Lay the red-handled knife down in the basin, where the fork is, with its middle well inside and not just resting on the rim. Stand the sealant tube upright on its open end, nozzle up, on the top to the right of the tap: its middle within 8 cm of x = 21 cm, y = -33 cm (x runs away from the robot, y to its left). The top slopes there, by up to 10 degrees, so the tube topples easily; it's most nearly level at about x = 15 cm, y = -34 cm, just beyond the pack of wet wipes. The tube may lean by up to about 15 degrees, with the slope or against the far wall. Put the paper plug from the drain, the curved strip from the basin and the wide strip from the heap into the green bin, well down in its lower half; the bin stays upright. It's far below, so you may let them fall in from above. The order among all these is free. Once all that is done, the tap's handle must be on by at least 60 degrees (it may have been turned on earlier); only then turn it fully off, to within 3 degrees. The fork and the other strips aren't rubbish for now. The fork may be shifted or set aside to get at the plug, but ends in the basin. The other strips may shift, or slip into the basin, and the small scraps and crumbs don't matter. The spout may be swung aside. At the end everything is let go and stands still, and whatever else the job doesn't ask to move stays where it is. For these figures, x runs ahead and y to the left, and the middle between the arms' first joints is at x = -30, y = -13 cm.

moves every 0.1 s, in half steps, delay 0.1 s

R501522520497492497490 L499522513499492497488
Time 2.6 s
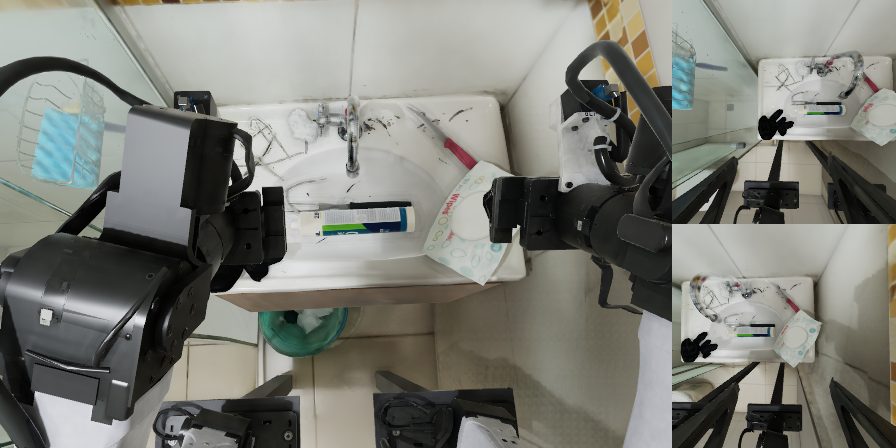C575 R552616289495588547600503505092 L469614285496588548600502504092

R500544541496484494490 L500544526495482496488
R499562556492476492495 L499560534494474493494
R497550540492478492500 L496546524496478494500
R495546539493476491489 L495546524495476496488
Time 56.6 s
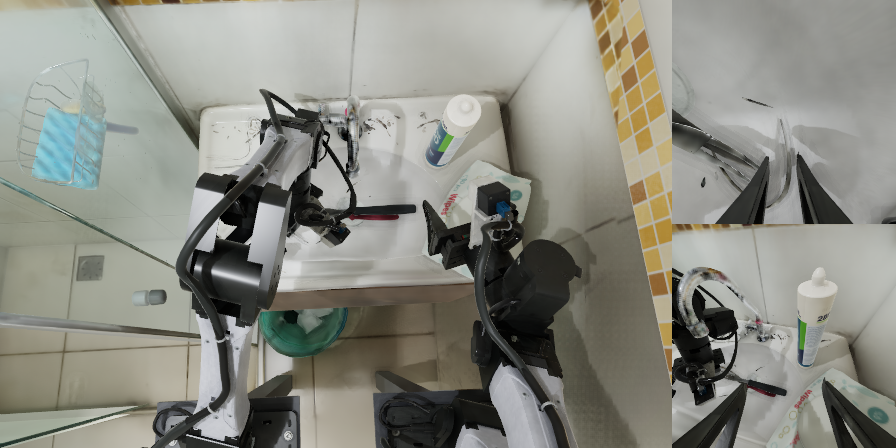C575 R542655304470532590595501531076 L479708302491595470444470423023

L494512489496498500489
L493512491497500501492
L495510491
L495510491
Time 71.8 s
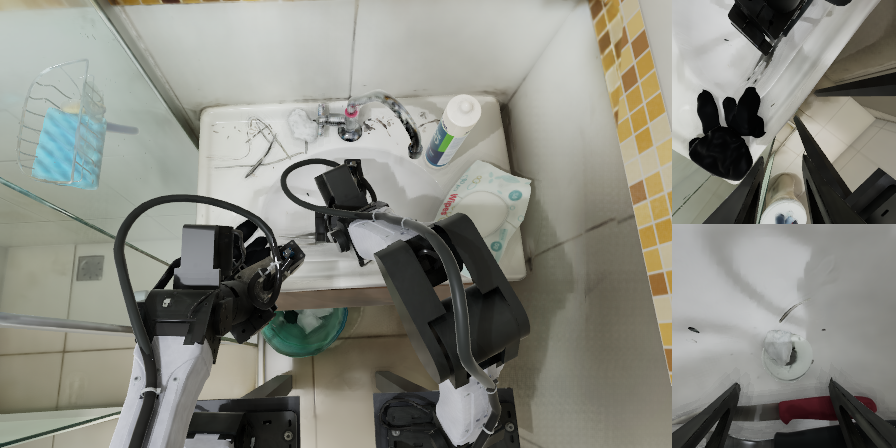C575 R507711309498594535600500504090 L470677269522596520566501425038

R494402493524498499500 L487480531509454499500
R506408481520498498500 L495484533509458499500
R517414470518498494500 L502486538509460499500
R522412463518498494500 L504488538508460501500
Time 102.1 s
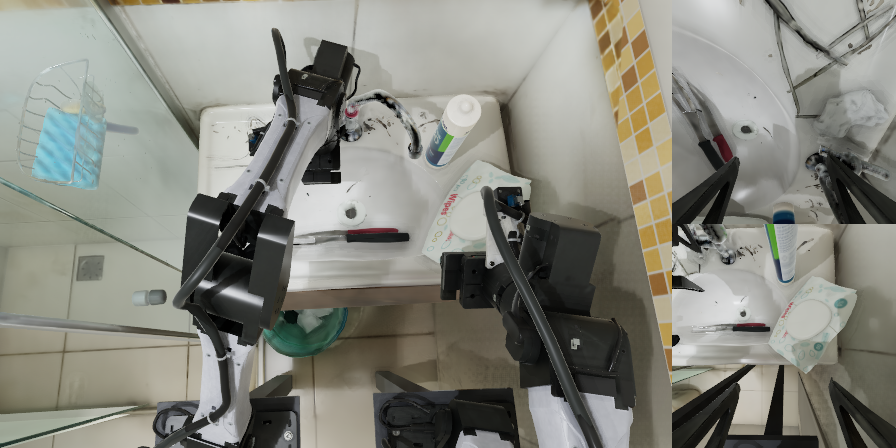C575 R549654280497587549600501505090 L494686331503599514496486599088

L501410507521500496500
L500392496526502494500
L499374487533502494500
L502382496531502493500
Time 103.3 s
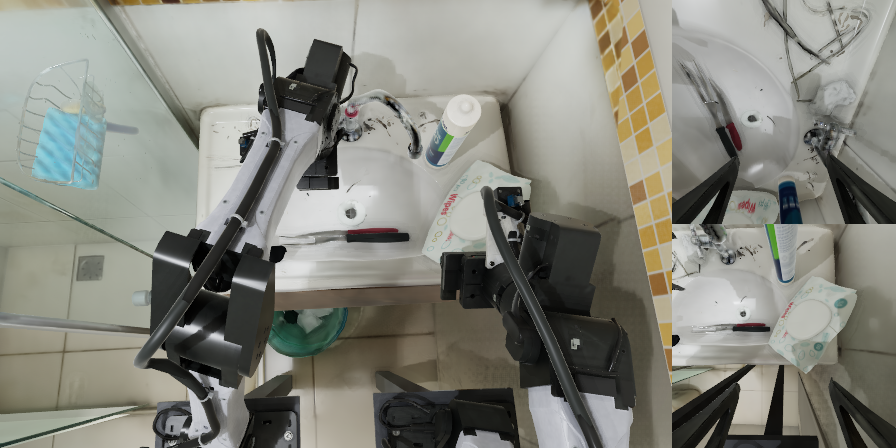C575 R549654280497587549600501505090 L494673327506597523496477597088

L500490506
L500496504
L499496502
L501496503
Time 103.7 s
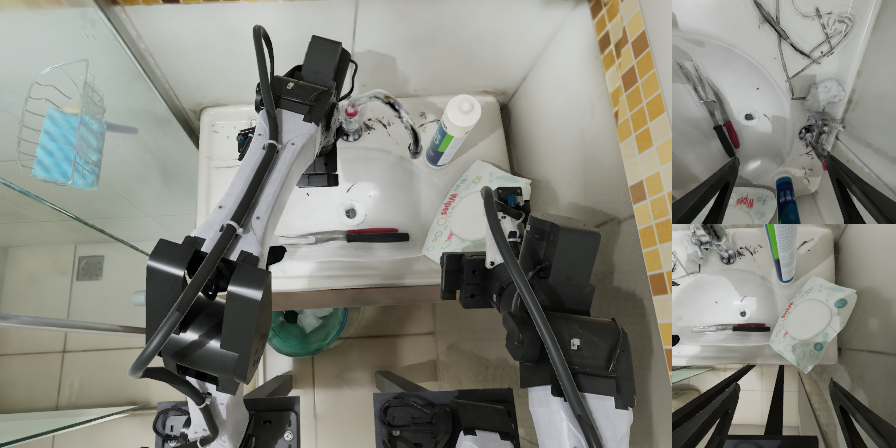C575 R549654280497587549600501505090 L493671327506597525496475597088

L501496503
hold
hold
hold
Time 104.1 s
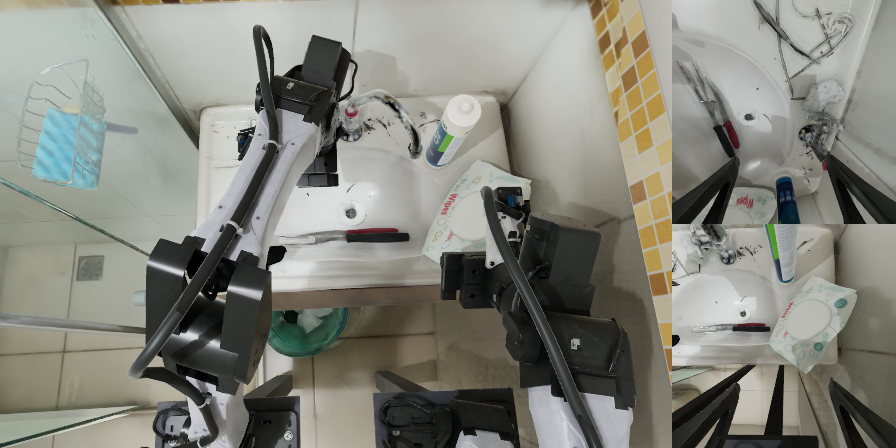C575 R549654280497587549600501505090 L493671327506597525496475597088

hold
hold
hold
hold
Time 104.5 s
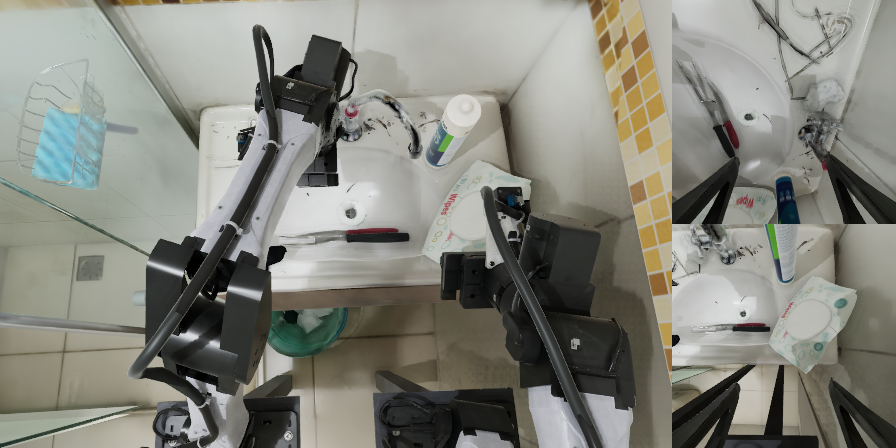C575 R549654280497587549600501505090 L493671327506597525496475597088

hold
hold
hold
hold
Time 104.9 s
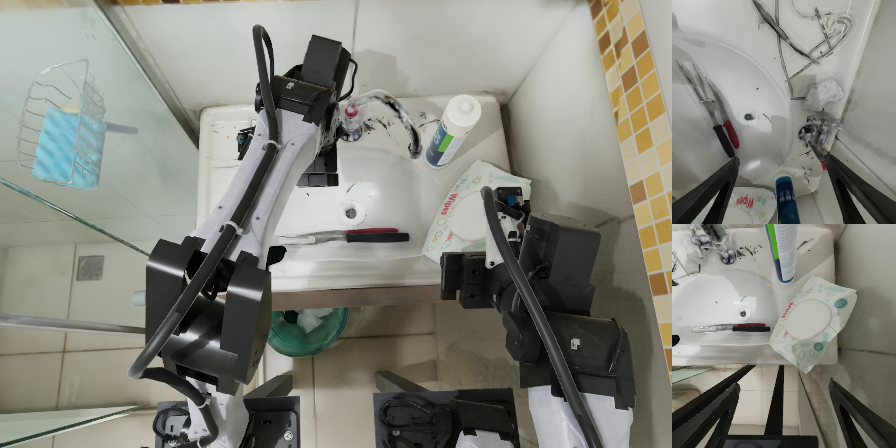C575 R549654280497587549600501505090 L493671327506597525496475597088

done
